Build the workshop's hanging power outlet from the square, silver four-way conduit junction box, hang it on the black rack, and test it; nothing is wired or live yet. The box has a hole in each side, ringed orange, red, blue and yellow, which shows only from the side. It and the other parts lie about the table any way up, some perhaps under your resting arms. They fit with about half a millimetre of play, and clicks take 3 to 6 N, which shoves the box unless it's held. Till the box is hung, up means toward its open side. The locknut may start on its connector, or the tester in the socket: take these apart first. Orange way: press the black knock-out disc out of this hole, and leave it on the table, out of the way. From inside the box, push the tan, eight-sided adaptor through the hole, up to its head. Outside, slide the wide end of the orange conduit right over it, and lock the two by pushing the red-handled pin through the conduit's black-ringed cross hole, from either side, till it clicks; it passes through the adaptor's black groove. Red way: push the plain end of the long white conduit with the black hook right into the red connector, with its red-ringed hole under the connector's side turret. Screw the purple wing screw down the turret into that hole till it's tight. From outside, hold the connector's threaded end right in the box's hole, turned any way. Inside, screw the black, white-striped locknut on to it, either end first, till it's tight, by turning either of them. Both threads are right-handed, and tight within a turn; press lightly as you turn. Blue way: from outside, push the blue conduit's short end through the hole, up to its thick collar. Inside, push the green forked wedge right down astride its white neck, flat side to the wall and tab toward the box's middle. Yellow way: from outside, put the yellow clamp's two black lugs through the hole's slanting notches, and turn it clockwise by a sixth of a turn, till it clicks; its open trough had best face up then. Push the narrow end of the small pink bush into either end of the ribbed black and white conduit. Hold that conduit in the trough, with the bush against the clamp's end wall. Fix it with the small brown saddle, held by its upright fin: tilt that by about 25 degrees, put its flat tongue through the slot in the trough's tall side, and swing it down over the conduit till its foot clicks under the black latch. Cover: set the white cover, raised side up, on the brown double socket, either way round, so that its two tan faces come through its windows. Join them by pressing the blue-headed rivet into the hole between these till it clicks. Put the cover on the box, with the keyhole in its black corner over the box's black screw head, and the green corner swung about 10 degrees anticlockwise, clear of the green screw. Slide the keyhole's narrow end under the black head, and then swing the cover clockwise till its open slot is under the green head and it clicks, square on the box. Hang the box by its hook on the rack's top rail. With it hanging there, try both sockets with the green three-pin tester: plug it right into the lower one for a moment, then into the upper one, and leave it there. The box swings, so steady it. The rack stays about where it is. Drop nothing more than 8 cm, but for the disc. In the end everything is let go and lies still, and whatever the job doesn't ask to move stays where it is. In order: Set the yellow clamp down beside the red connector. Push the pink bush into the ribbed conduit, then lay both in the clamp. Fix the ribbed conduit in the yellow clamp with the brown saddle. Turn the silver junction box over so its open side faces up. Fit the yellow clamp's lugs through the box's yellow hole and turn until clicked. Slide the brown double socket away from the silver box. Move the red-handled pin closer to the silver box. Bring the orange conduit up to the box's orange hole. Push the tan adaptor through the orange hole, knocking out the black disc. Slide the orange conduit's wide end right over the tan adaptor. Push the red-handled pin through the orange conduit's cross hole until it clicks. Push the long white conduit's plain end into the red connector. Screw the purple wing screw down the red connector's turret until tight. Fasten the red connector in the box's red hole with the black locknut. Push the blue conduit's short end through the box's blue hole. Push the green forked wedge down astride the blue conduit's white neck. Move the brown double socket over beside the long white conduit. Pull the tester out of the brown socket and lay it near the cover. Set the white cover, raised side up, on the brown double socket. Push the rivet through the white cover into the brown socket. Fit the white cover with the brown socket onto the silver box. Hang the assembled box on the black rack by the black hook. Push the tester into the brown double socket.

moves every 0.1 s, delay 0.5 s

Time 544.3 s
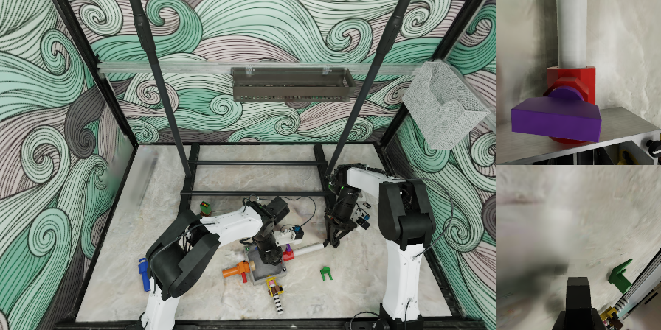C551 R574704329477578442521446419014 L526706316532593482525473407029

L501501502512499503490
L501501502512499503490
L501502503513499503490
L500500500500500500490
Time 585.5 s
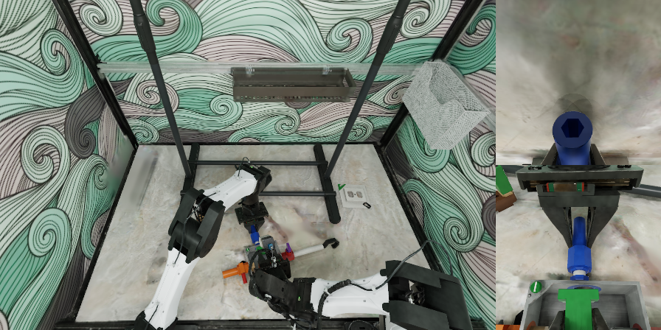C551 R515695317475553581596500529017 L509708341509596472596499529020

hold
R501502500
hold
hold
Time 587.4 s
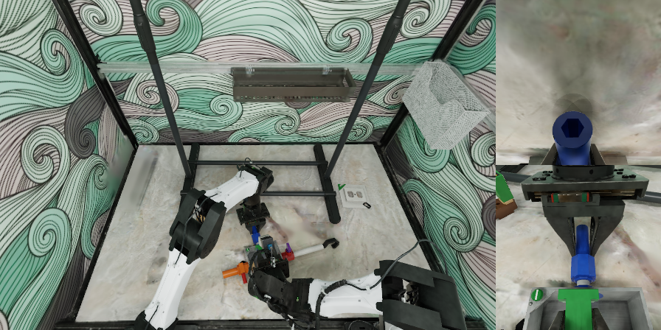C551 R514695318475549583596501528017 L510708340509596473596499528020

L499503499
L499503499
L499503499
L499503499
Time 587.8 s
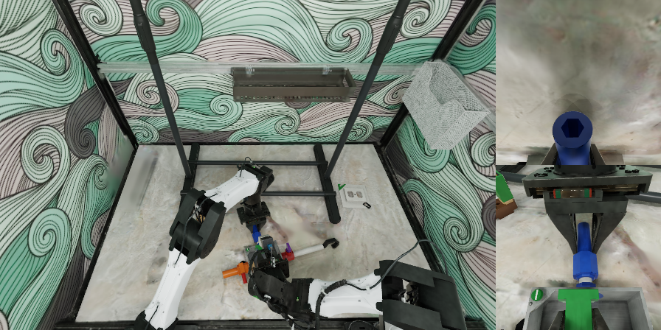C551 R514695318475549583596501528017 L510707341509596473596499529020

L499503499
L500503499
hold
hold
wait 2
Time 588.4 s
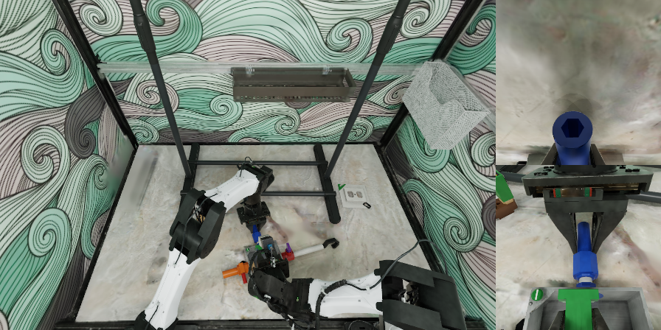C551 R514695318475549583596501528017 L510707340509596473596499529020

hold
hold
L501500499500501500490
L501500498
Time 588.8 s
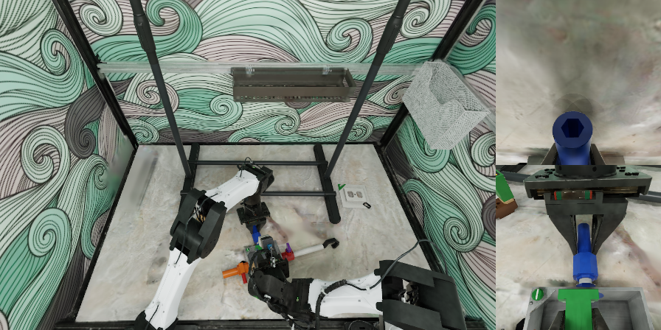C551 R514695318475550583596501528017 L510708340509596473596499529020

L502499498500502500490
L502499495499502500490
L502499492498502500490
L502499489497502500490
L503499487496502500490
L502497487496502500490
L501496487496502500490
L497497487495502502490
L493499487495502503490
L494500488496502503490
L495502490497502503490
L499502492498502501490
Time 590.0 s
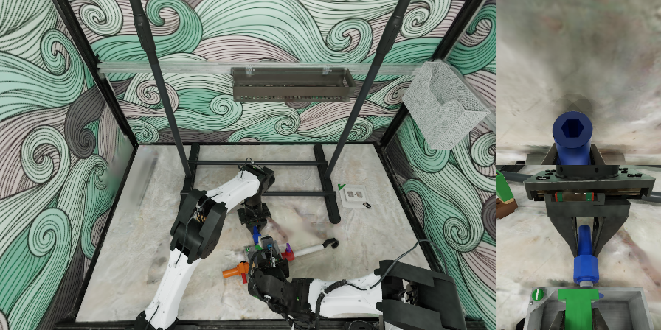C551 R514695318475550583596501528017 L511708339509596472596499528020

L503502494
L506501494499501499490
L508499496499501497490
L508497496499501497490
L507495496499501497490
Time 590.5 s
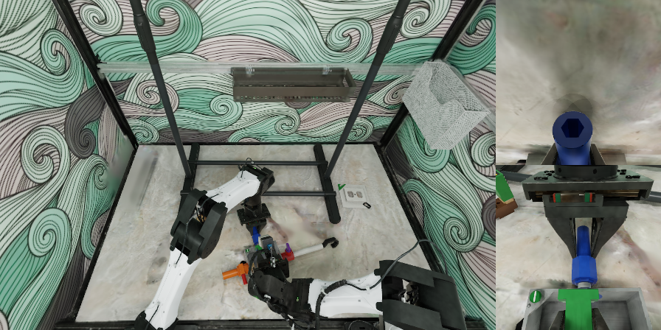C551 R514695318475550583596501528017 L510708339508595471596500528020

L506496495
L505497494500501498490
L503498493
L502498493500501500490
L501498498502501500490
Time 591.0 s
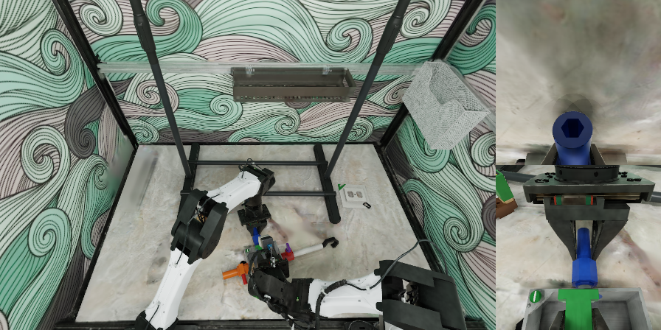C551 R514695318475550583596501528017 L511708338508595470596501528020

L500496504504501500490
L499496507505500500490
L499496509505500500490
L499496508505500499490
L499495507504500499490
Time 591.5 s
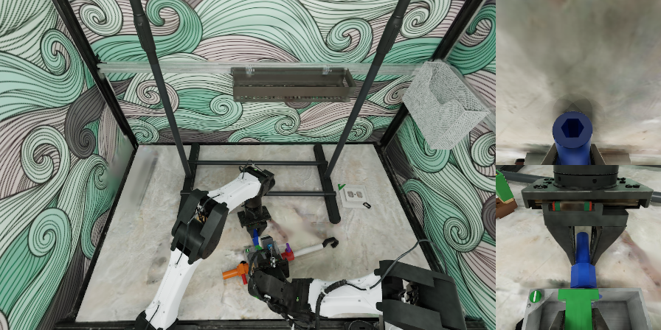C551 R514695318475550583596501528017 L511709337508594468596501528020

L500495506504500499490
L500495505504500499490
L500495505504500499490
L500495505504500500490
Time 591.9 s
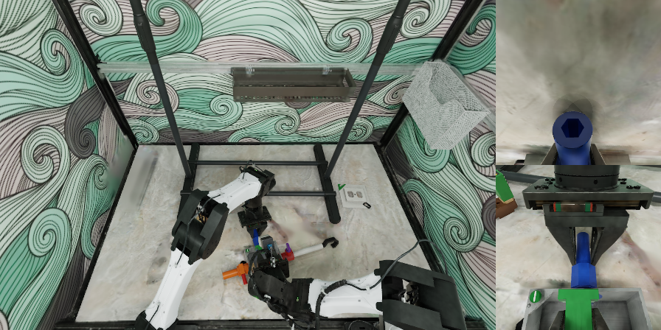C551 R514695318475550583596501528017 L511709337508595469596501527020

L500495505504500499490
L500495504503500499490
L500495504503500499490
L501495504
L501496504
L500496503
L500497503
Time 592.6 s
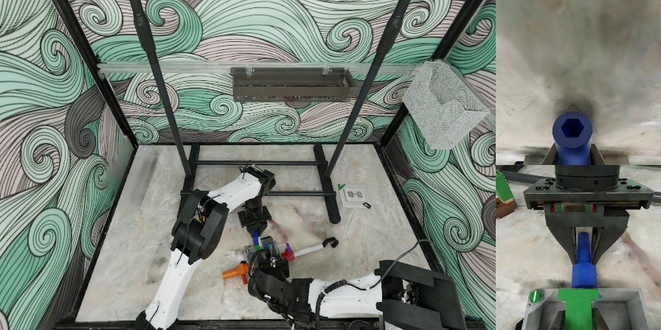C551 R514695318475550583596501528017 L511709337508595470596501527020

L500499502
hold
hold
hold
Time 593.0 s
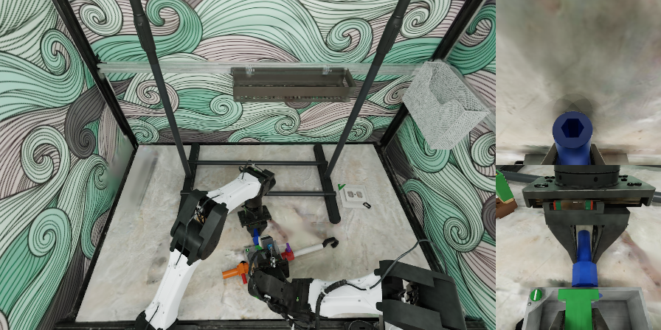C551 R514695318475550583596501528017 L511708338509595471596500527020

hold
L502501495
L503501491498501501490
L503501491
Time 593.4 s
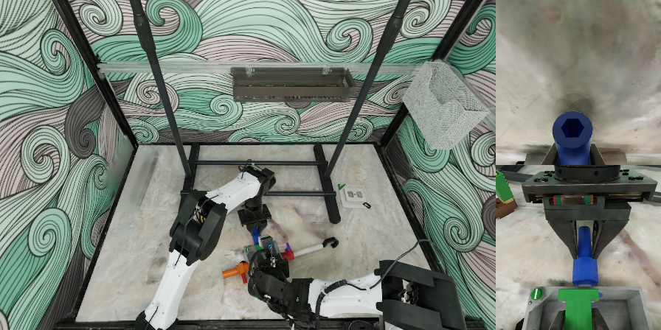C551 R514695318475550583596501528017 L511708339508596473596499527020

L502501489
L503500486
L503501486
L503500487
L502500491
L501500496
L500499499500499500490
L499499499
hold
L500499498
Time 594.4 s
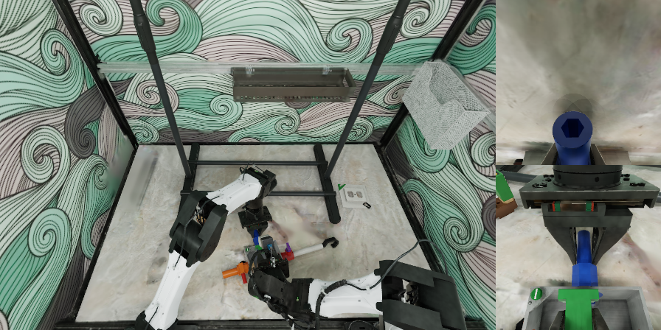C551 R514695318475550583596501528017 L511708337507596472596500527020

L500499497
L500499497
L500499497
L500500497
L500500498
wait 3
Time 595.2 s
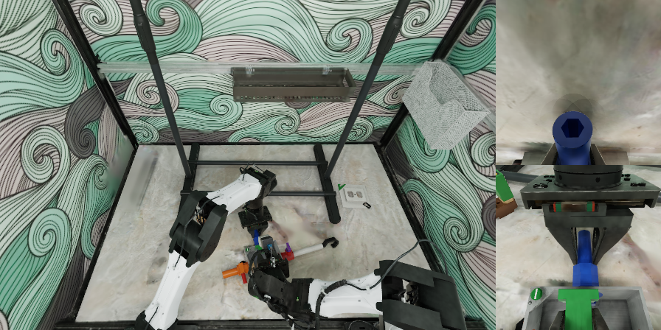C551 R514695318475550583596501528017 L511708337508596473596500528020

L501501497
L502501494499501500490
L503500492
L503500493
L503500493
L502500497
L500500500
